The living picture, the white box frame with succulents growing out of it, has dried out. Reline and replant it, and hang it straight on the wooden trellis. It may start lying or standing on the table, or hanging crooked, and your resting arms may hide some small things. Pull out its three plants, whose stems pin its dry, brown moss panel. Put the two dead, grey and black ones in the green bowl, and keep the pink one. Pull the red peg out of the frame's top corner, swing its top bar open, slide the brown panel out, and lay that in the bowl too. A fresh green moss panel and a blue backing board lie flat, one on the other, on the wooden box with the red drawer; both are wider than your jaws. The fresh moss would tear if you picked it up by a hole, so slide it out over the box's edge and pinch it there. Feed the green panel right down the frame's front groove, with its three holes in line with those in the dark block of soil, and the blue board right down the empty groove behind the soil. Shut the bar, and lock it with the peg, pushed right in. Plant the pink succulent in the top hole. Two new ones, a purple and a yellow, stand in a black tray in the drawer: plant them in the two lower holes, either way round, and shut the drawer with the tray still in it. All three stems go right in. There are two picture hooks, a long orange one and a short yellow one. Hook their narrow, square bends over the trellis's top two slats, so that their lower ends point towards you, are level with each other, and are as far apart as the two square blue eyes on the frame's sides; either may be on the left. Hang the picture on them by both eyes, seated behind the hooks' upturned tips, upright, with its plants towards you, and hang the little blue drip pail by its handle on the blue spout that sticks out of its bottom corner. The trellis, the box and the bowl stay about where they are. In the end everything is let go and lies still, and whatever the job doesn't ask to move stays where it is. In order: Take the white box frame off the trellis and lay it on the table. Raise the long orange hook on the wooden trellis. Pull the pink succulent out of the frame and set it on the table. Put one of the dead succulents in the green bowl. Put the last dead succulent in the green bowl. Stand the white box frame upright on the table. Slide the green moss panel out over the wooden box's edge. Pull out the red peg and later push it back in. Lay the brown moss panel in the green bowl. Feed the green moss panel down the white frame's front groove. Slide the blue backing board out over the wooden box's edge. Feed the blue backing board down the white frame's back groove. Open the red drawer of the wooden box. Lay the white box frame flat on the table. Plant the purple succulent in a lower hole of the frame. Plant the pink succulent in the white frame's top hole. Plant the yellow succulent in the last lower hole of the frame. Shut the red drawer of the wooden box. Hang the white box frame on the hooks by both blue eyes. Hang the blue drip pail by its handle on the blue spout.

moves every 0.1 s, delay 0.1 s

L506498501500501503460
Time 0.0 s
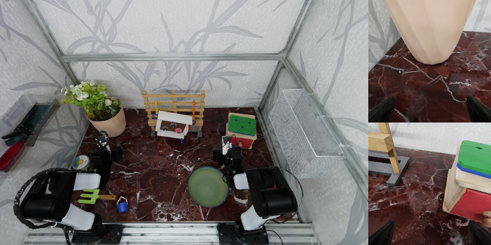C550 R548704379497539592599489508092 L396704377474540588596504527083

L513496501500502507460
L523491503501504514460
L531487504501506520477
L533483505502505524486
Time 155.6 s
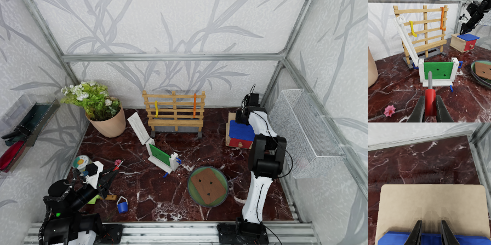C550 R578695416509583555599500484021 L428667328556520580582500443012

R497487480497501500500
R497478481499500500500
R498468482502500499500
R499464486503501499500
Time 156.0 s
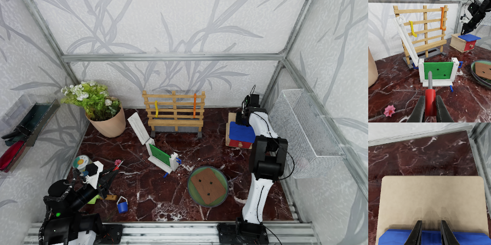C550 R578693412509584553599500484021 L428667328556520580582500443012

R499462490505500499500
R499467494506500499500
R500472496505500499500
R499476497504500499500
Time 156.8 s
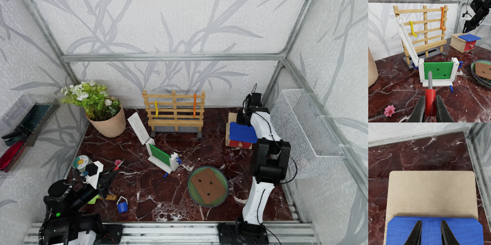C550 R578688410509583555599500483021 L428667328556520580582500443012

R500484500504500499500
R500490501
R501497501
R501501502
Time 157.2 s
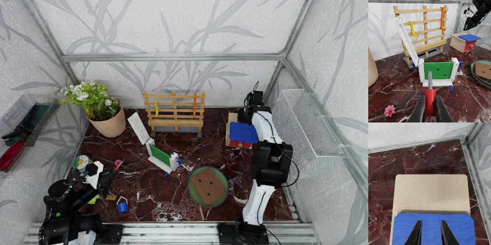C550 R578684410510581557599500483021 L428667328556520580582500443012

R500502502
R500502502
R500502502
R500502502
R500502502
R500502502
R501502501
R500502501
R500502500
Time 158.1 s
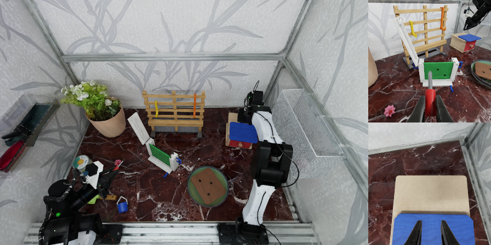C550 R578684410510581558599500483021 L428667328556520580582500443012

R500503500
R499501495502503502516
R497499490504505503516
R494495478509509506509
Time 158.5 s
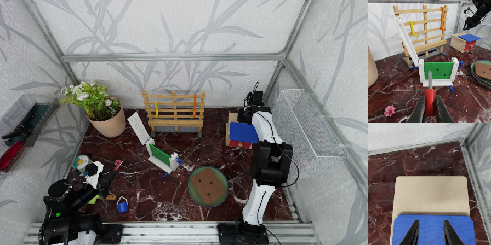C550 R578687408510581557598501481037 L428667328556520580582500443012

R493483471515513508500
R492472470521516510500
R491465475525518511500
R491469478525518511500
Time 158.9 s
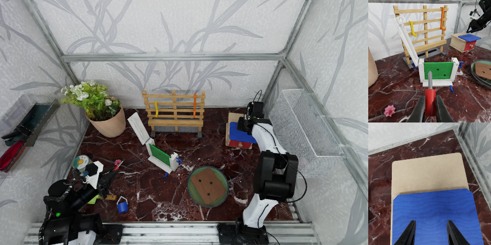C550 R576684397513575565595510470037 L428667328556520580582500443012

R491475478524518512500
R492479478523519512500
R493480479524519512500
R494480481524519512500
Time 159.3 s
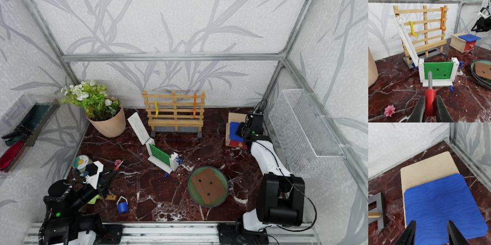C550 R572680387519561577586528457037 L428667328556520580582500443012

R495481481524519512500
R497482482524520512500
R497484482524520513500
R499485483524520513500
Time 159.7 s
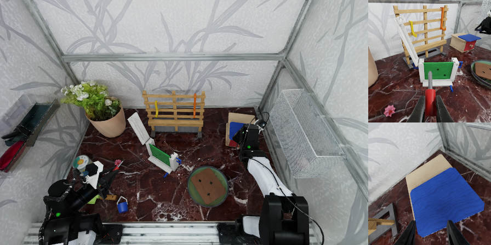C550 R570678380527548584574545450037 L428667328556520580582500443012

R500487484524521513500
R501489486524521513500
R501491488524521513500
R502494489524521513500
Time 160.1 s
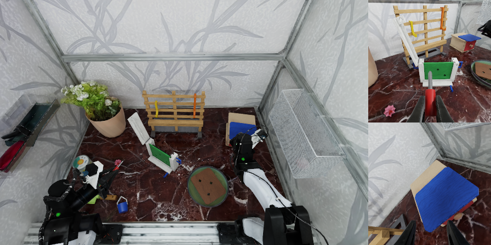C550 R568679376536537586562560449037 L428667328556520580582500443012

R503495491525521513500
R504498493525522513500
R504503494524522513500
R504506494524522513500
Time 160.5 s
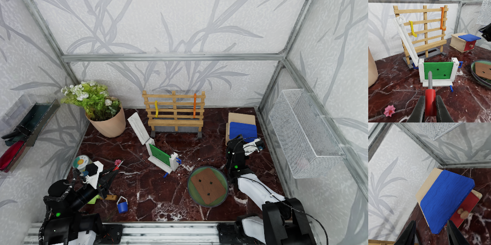C550 R567680374548524585546576453037 L428667328556520580582500443012

R504505494524521513500
R504506496525521513500
R504506496525521513500
R503509498525521513500
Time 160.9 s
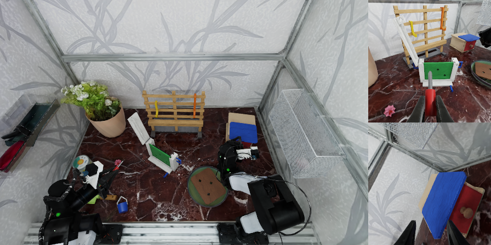C550 R566686374562513577528588463037 L428667328556520580582500443012

R503510499525521514500
R502508501525520514500
R501505502524518513500
R501504501520515510500
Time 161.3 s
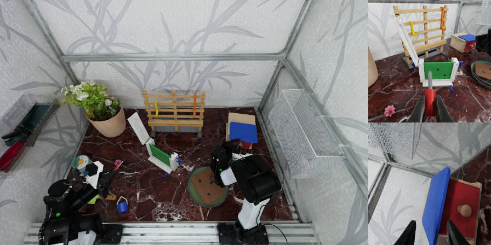C550 R566691376573506568514596476037 L428667328556520580582500443012

R501505500516513508500
R501506499513510507500
R499508499511509506500
R499508498507507504500
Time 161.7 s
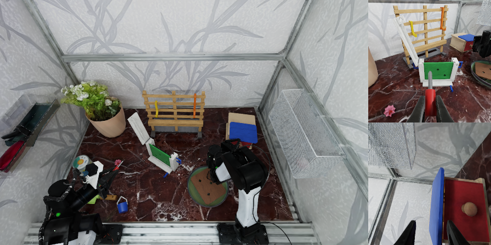C550 R566692377580502560504599491037 L428667328556520580582500443012

R498509499505506503500
R498510499505506503500
R498510500504505503500
R498511500503504502500
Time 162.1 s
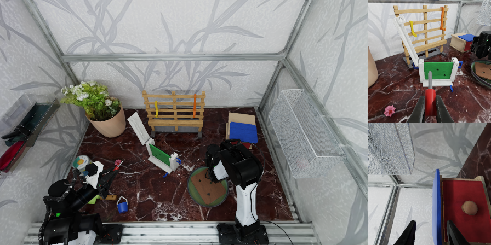C550 R566693377583501556501600497037 L428667328556520580582500443012

R498508499
R498508499
R498507499
R497506499
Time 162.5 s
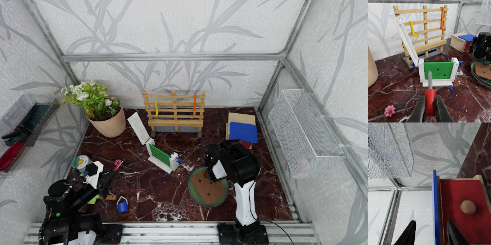C550 R567693377584500554499600501037 L428667328556520580582500443012

R497507500497500499500
R497507500497500499500
R498506500497500499500
R499505499496500499500
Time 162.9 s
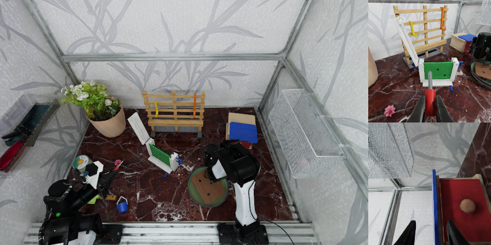C550 R566694377584501554499600500037 L428667328556520580582500443012

R500504499497500499500
hold
hold
hold
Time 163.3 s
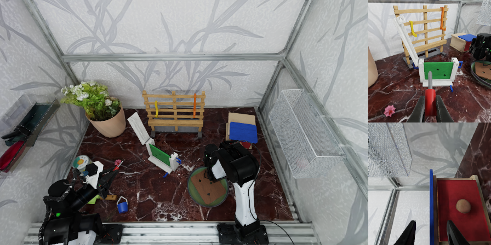C550 R566695377584501554500600498037 L428667328556520580582500443012

R507500504
R513500508
R518500512
R519500515
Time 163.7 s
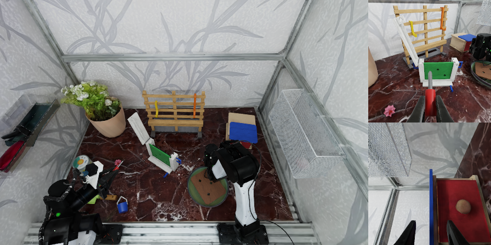C550 R568695378585502553500600498037 L428667328556520580582500443012

R516500514500498500500
R510500512500497500500
R508500510500497499500
R508500510
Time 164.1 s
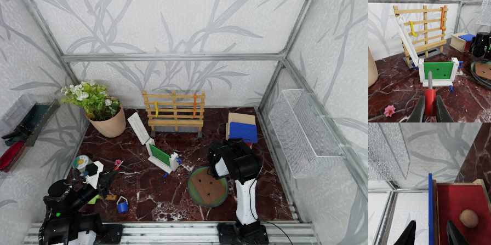C550 R572696381584502554499600497037 L428667328556520580582500443012

R510499509
R509498508
R508497508
R508497508
